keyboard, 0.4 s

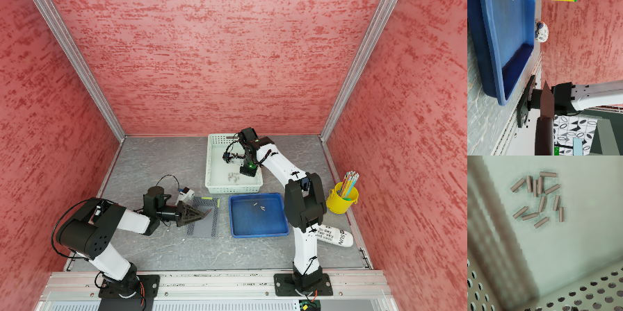R 56 770 559, -13 95 30, 27 -25 93, 24. L -126 786 349, 99 14 -4, 14 -99 2, 10. Camera 888, 0 77 64, 100 0 0

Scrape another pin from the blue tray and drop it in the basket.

R> d20 r7 s44 i2 q10 l3 L> x10
